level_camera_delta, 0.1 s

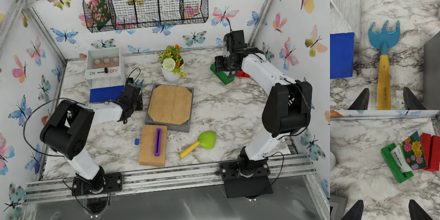R 256 675 632, 2 80 60, 100 -4 2, 65. L -172 797 527, -2 72 70, 100 1 2, 49. Camera 860, -2 86 51, 100 3 0

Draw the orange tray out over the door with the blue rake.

R500500500500500500501 L501512507503500498501
